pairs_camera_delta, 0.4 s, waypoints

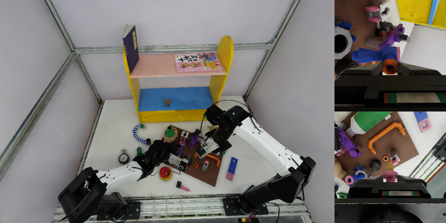R 206 178 711, -13 68 72, 52 67 -53, 27. L 58 193 807, 71 -15 69, 22 -88 -42, 21. Camera 877, -2 -65 -76

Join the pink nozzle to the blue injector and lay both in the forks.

R: position x=-22 y=-36 z=-8 rotation rx=-8.0 ry=-5.7 rz=+19.2 grip=-12 | L: position x=+6 y=-15 z=-1 rotation rx=+4.5 ry=+0.1 rz=+0.0 grip=-11
